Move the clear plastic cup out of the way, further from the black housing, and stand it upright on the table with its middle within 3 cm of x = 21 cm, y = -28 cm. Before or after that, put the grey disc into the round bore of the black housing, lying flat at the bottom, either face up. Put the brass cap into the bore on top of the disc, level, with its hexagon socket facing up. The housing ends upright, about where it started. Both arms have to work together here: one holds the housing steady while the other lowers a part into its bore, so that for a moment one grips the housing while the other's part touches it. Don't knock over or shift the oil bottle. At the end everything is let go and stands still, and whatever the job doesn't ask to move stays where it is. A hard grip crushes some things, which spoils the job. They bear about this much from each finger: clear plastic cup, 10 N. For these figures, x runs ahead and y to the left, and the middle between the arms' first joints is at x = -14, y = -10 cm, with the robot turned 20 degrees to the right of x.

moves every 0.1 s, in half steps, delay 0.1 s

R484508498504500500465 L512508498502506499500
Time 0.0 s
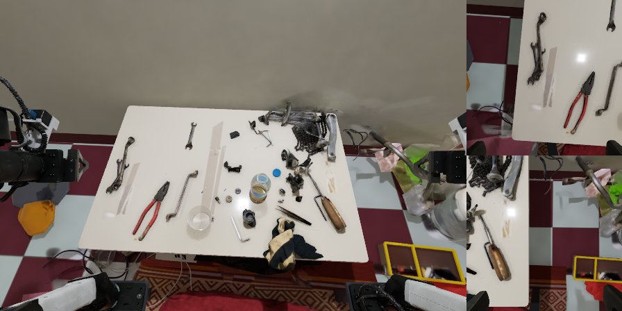C560 R619625315500587549600500499094 L398626317499589546600500501094

R466514494506500500465 L522516496504512499500
R442520488513500499482 L539528491507520495500
R428512485521502498500 L553524488513528495500
R433506487525508499500 L558516490517530494500
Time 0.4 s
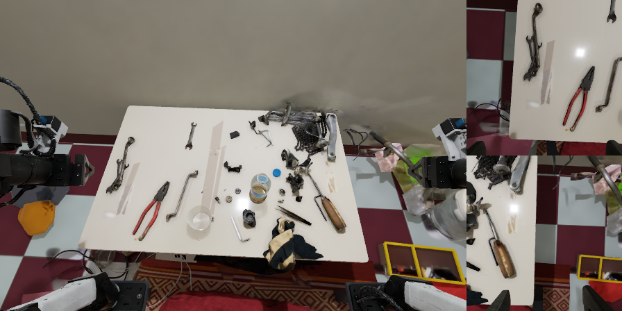C560 R610632313498588548600501503060 L401633315502590543600499496094

R437506492528512500500 L562514493521534492500
R440510500529514502500 L563518497521534492500
R435514499529516502500 L567522496520536490500
R462500506524516501500 L552508501519528493500
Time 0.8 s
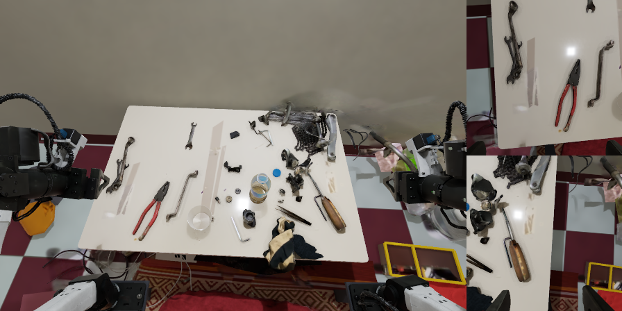C560 R597637309497584555600499506060 L409639312511588545598497482094

R464496507527518503500 L550506502519528493500
R460498507527518504500 L555510503519532493500
R438510496529514502500 L564520495518536491500
R460500501523514504500 L551508498516528492500
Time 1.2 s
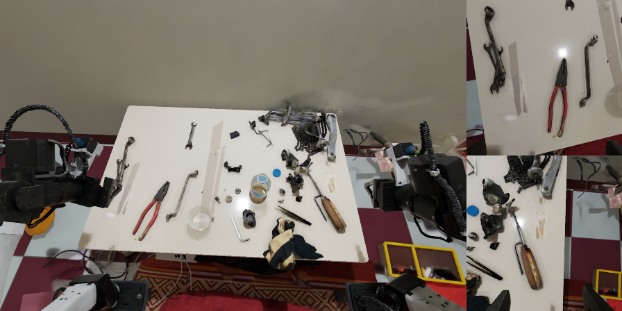C560 R586641308498580561600497507060 L416644311519586547595495470094

R464498505526518505500 L551506498518528491500
R460498507528520506500 L556510500520530490500
R437510498527514504500 L568522493519536488500
R460502502523514504500 L552508495515528490500
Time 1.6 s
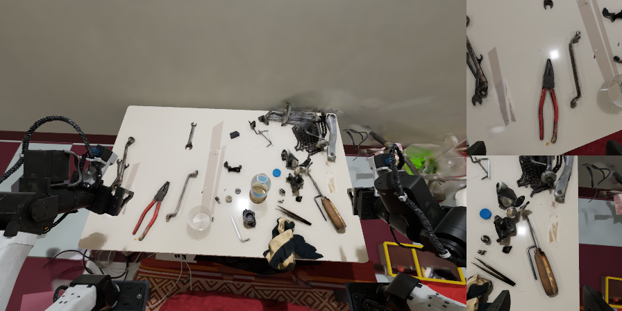C560 R576645306498574567600497506060 L423650309527584546591494459094

R462504508523518504500 L551504500518528491500
R455510506526518505500 L556506500520530490500
R434520500525514503500 L567520491519536488500
R456512502520514503500 L552508495517528489500
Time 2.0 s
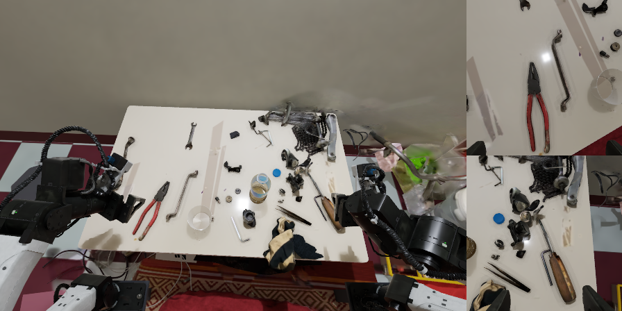C560 R567649304499569572600497505060 L430655308535582545585493448094

R459506505524516506500 L551504498519528488500
R454506503526516507500 L558506499521532488500
R435518497527512503500 L567516491519536488500
R453512501520510503500 L554506494517530489500
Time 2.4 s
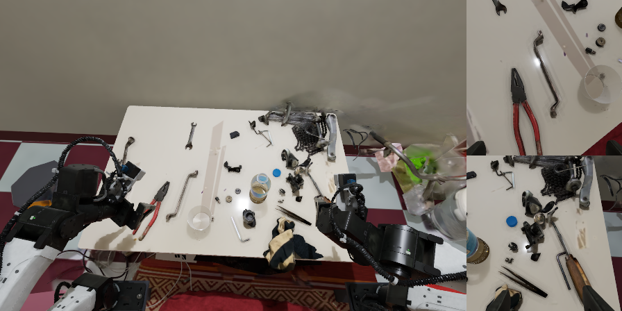C560 R557653303499563577600497503060 L437660306542580543578492438094

R458510503523512504500 L552502497519528488500
R453506501526512505500 L557504497520530486500
R434516495527510503500 L567516491518536487500
R452510497520508503500 L552504495517528487500
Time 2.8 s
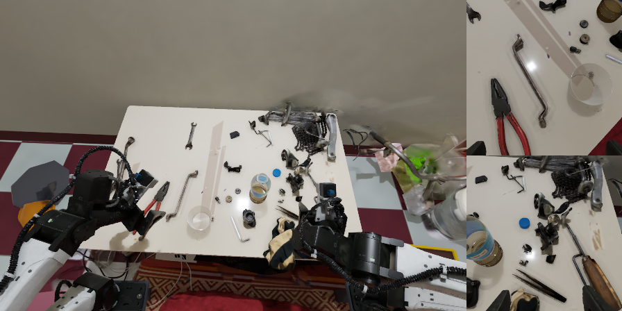C560 R547658301500558581600496503060 L443665305549577540569493428094

R451500502522510507500 L553502499518530487500
R443490503527510509500 L559508499518532487500
R424500497528508506500 L569522491517538487500
R416508494528506506500 L572528487515538488500
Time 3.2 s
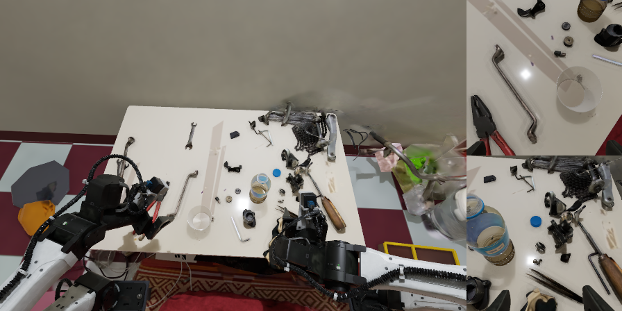C560 R538663299501552585600495501060 L450670303557574537560494420094

R419504495529508508500 L572524492518538485500
R419502495531508507500 L574522493520538484500
R445490497526508507500 L555506498518528485500
R447494497526506505500 L554508501516526485500
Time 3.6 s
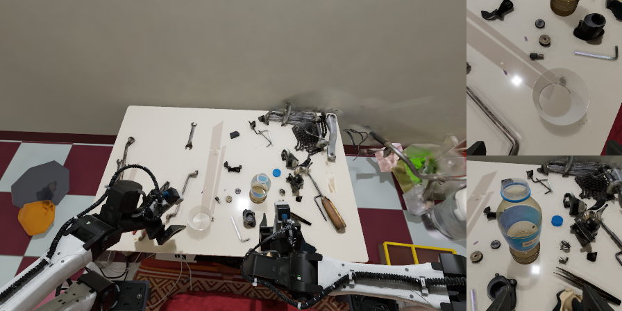C560 R526668298501546589600496501060 L457677301563572530548495413094

R445498495526506505500 L555514503516524485500
R429510493527506503500 L561530498514528486500
R436534488526504501500 L550526496513522489500
R451546489523504500500 L540510504513516489500
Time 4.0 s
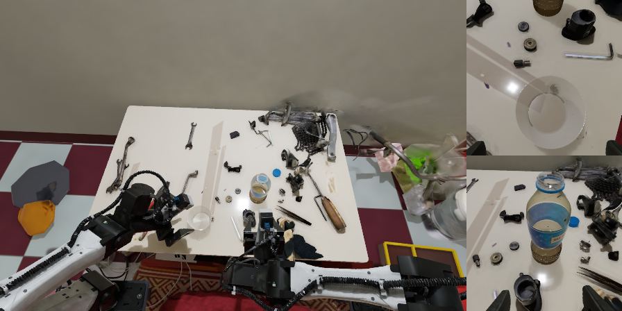C560 R516672296501539592600499500060 L463683300567570526540496409094

R467550491523504500500 L533496509515512488500
R477526496520504501500 L526492507511510489500
R489520498517504504500 L517492500507510491500
R496516500515504505500 L514490497505508492500
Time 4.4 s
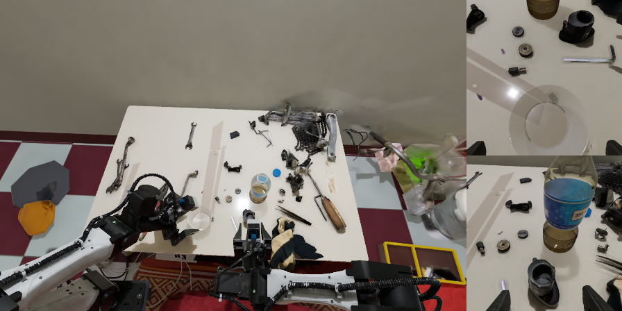C560 R511683294502534594600498499060 L467685302569567527538498407094

R499522498514502503500 L513492495504508494500
R505530496512502498500 L510494494504508494500
R509528496511502496500 L510494494504508494500
R511524496510502494500 L510494494502508495500
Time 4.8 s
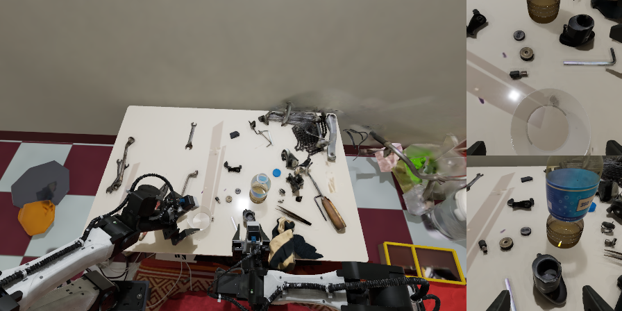C560 R510686294501533594600502498060 L467685302570566527537499407094

R512516498510502494500 L509496495501506497500
R512514498510500492500 L505496496
R514514497512500491500
R514518497511500489500
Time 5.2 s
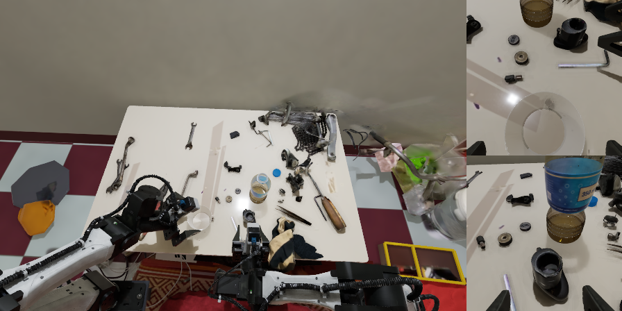C560 R510689294501533595600503498060 L468684301572565525534499406094

R514520497511500489500
R514516497511500489500
R515510499511500489500
R512504498511502489500
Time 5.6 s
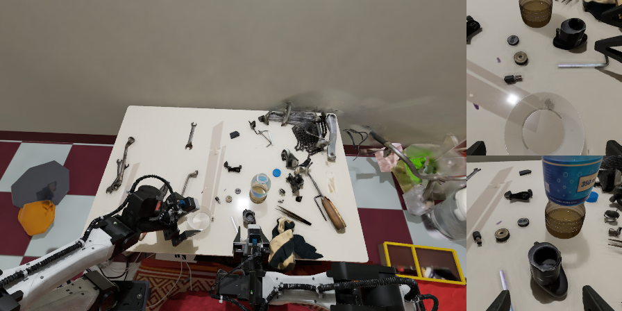C560 R510692294501532595600504498060 L468684301572565525534499406094

R512500498511502489500
R512500498510500488500
R510496498510500488500
R510496498508500488500
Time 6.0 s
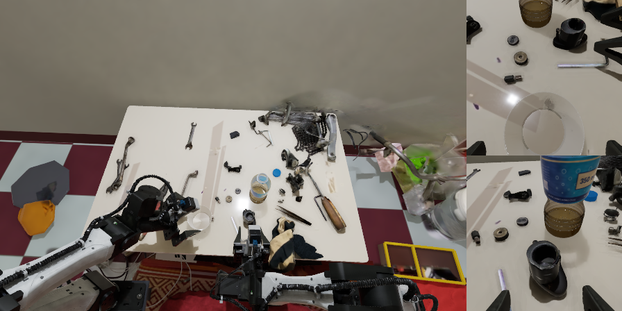C560 R511692294501530595600504498060 L468684301572565525534499406094

R509500501505500490500
R507500502503500492500
hold
hold
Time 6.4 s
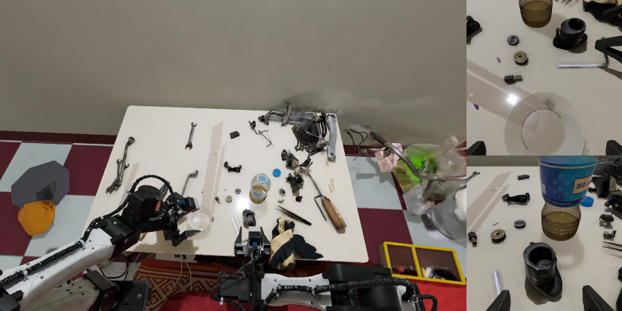C560 R512692294502528596600500498060 L468684301572565525534499406094

hold
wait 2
L506510504
L514520508
L517532511
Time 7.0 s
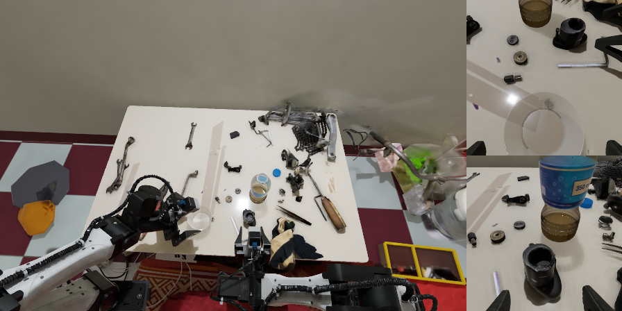C560 R512692294502527596600499498060 L468685301572565525534499406094

L516530513
L513524517507496495500
L510520515507494495500
L506524510505494496500
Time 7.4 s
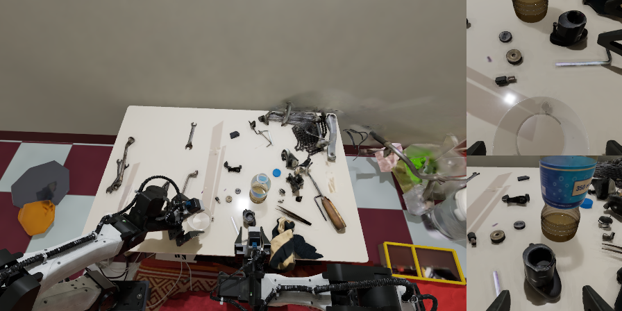C560 R512692294502527596600499498060 L471689302572565523531499405094

L501522508502494499500
L498524505502494499500
L497526503500494500500
L494528502500494500500
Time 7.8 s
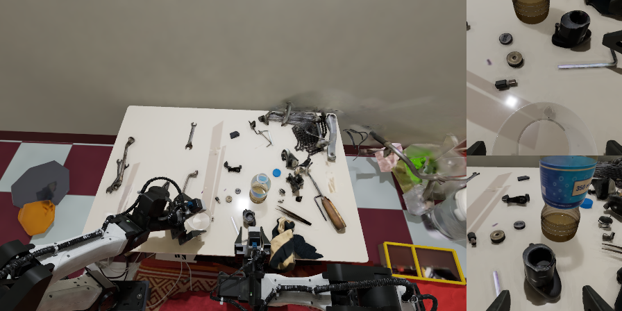C560 R512692294502527596600499498060 L472691302573565524531500405094

L494524500500494500500
L494518500500494500500
L494514502500494500500
L494514502498494501500
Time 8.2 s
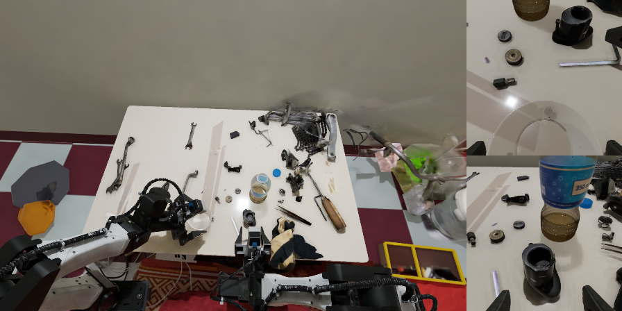C560 R512692294502527596600499498060 L472692302573564524531500405094

L494514500498494501500
L494514500498494501500
L493512498498494501500
L496508500
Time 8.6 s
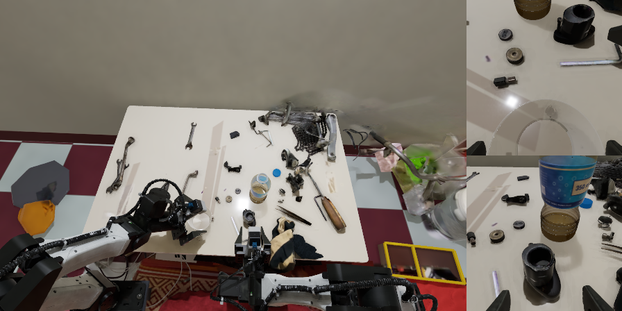C560 R512692294502527596600499498060 L472693302572564524532500405094

hold
hold
hold
hold
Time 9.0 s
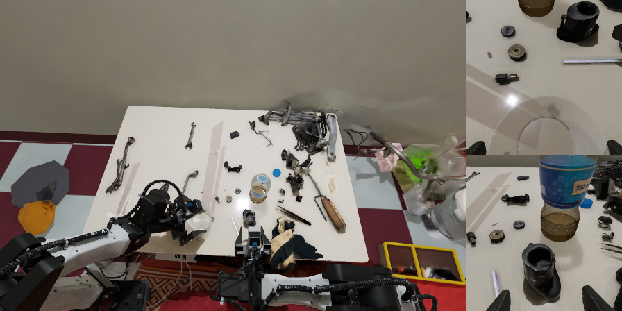C560 R512692294502527596600499498060 L472694303572564526534499406094

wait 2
L499502498500500500495
L499502498500500500495
L500500500500500500495
L501498502500500500495
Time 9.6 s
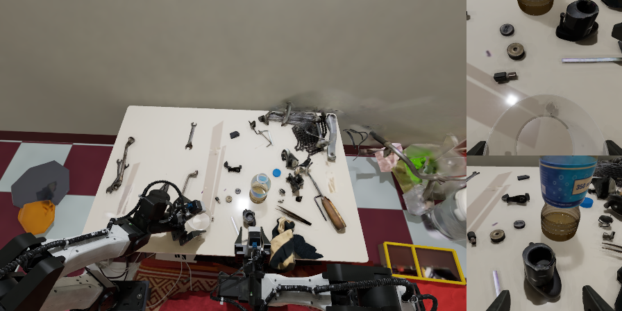C560 R512692294502528596600499498060 L471694302572565525534499406089

L501498502500500500495
L501498502500500500495
L501498502500500500495
L501498502500500500495
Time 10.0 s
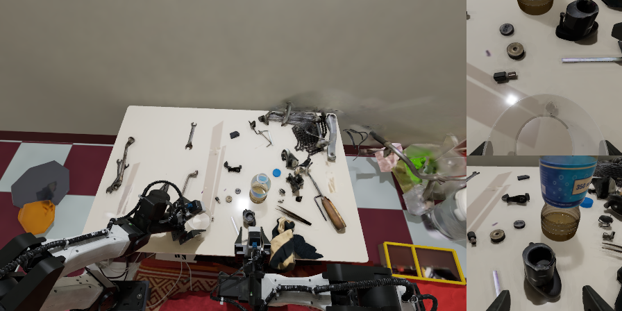C560 R512692294502528596600499498060 L471694302572565525534499406081

L501498502500500500495
L501498502500500500495
L501498502500500500495
L501498502500500500495
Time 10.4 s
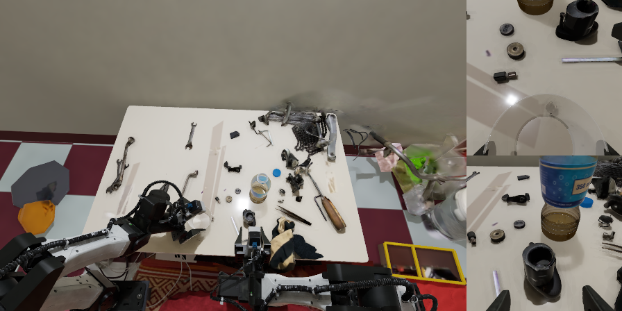C560 R512692294502528596600499498060 L471694302572565525534499406078

L501498502500500500495
L501480502500500500509
L501464502
L504434522500504500500
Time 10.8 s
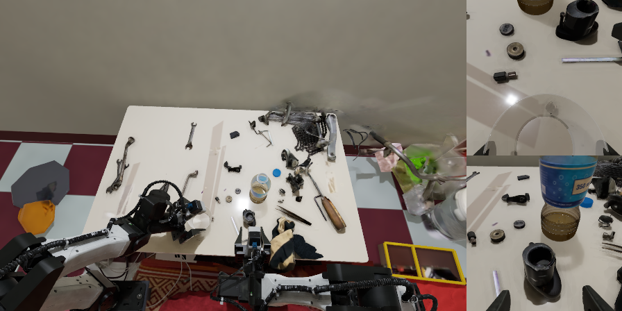C560 R512692294502528596600499498060 L471694302571565525534498406078

L508406542502508499500
L513414561502514499500
L507438562500518500500
L503468552494522502500
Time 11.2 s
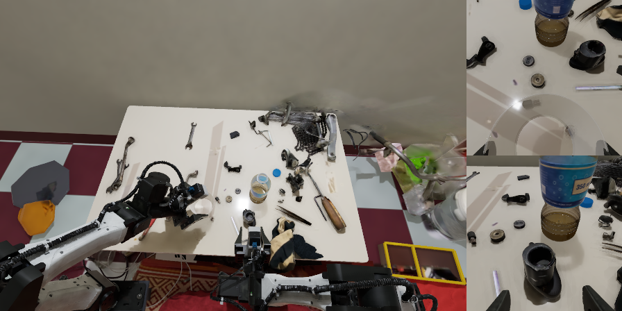C560 R512692294502528596600499498060 L474680312573563527534502406078

L505486547489526504500
L509482550491528504500
L511472551496528500500
L517472551496528500500
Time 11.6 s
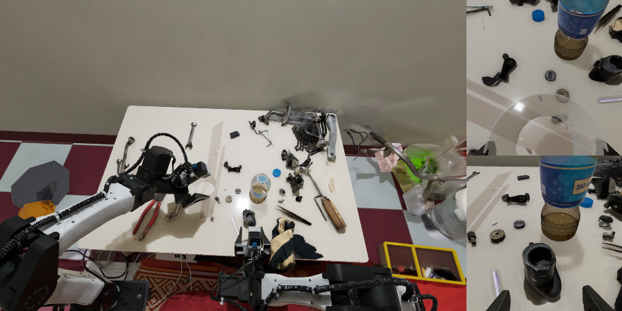C560 R512692294502528596600499498060 L476675327574565521526501403078

L523478549494528500500
L529482547493528498500
L538494539493530498500
L549502533491530499500
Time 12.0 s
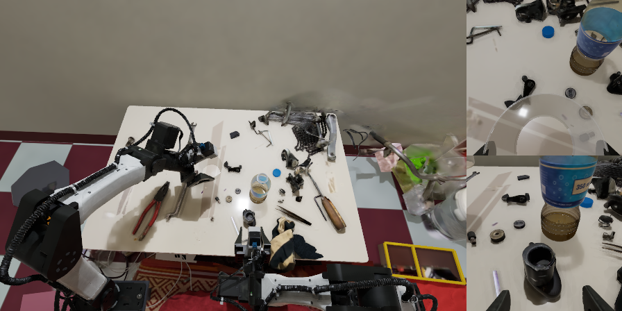C560 R512692294502528596600499498060 L482671340575565514516502401078

L554508529491530499500
L565516514491530499500
L574524497491530499500
L580530486489530500500
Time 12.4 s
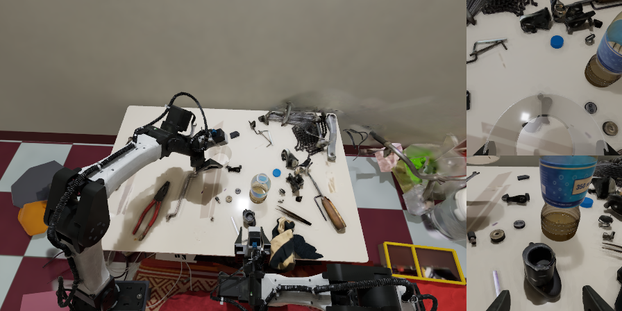C560 R512692294502528596600499498060 L491672349576565507507503400078

L583534481490528497500
L580538480490524497500
L576538480490522497500
L578540481491522499500
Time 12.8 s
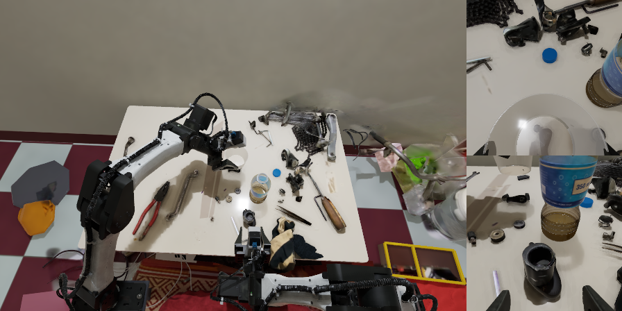C560 R512692294502528596600499498060 L505678349576565499497502400078

L581540482491522499500
L574540480491522499500
L547532478491516499500
L529538476489514500500
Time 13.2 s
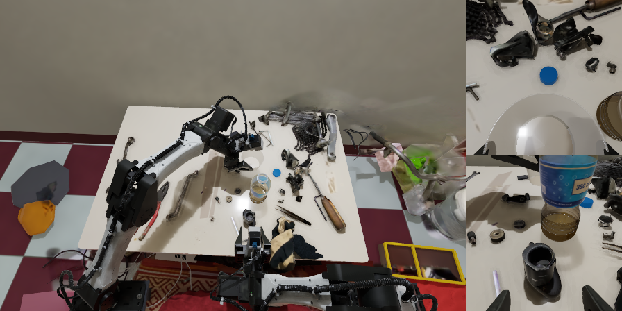C560 R512692294502528596600499498060 L518683350575565493489502401078

L517540478489512500500
L520542484491512499500
L519544482491512499500
L519538478493512498500
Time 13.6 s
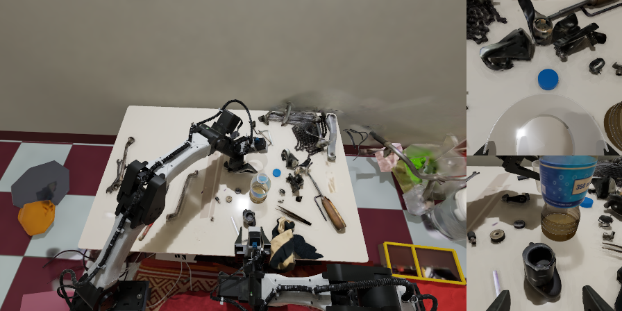C560 R512692294502528596600499498060 L520689350575566491488501401078

L517530476493512498500
L512518480494510496500
L509516484496510495500
L507520484494510496500
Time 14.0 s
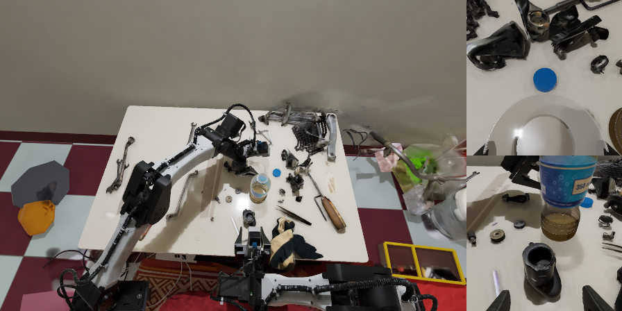C560 R512692294502528596600499498060 L521691349574566490487500401078

L507526484494510496500
L507530484496510495500
L505522485496508495500
L508514486498508494500
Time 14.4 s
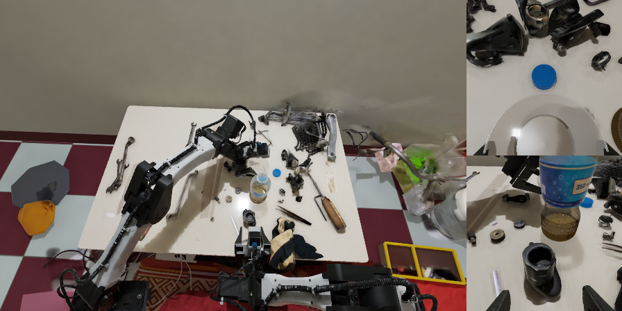C560 R512692294502528596600499498060 L522693349574567489486499401078

L505514485496508495500
L504516483496508495500
L504516481494508496500
L504516481494508496500
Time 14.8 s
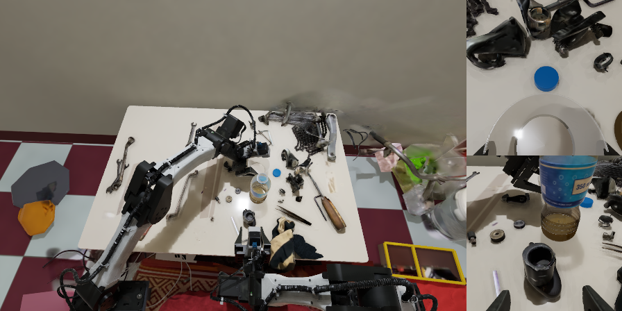C560 R512692294502528596600499498060 L522693349575566489486500401078

L502516482495508498500
L501516487496506500500
L501514491
L500508494
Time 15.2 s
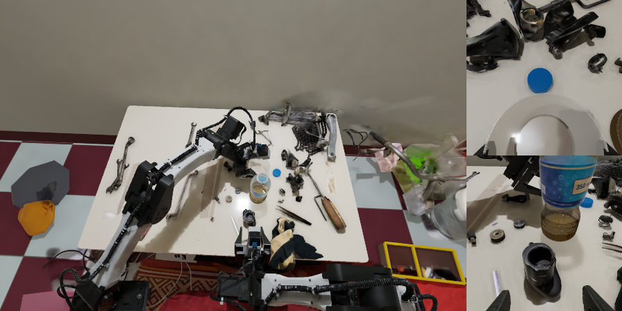C560 R512692294502528596600499498060 L523694347575564486483499401078

L499506496
L497506497
L497506497
L497506497
L497506499
L497506499
L497506499
L497506499
L498504501
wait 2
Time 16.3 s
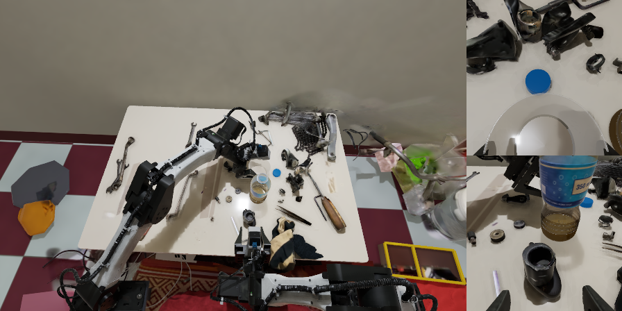C560 R512692294502528596600499498060 L523694347576564486482499402078

hold
L498504501
hold
L498504501
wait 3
L498504501500500500514
L498502501500500500509
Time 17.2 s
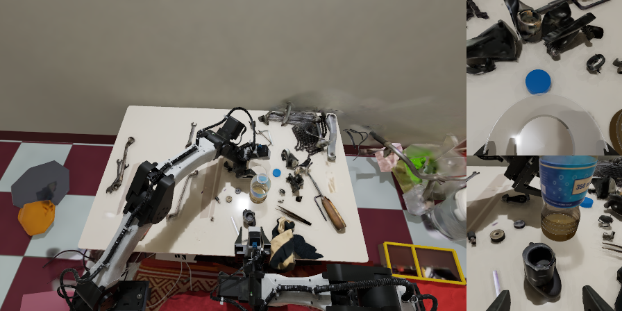C560 R512692294502528596600499498060 L523695347575564485482498402084

L500498500
L502480506505500496500
L505472507507500495500
L505472507507500495500
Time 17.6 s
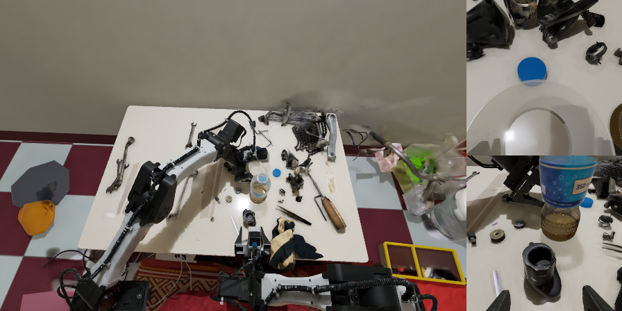C560 R512692294502528596600499498060 L522699346573566483483495402088

L505472507507500495500
R487504511499498503500 L498458507507500495500
R475508525500496504500 L490444508507500495500
R474512532 L476420511507500495500
R478514538 L465394514507500495500
R483514534 L463392510505502496500
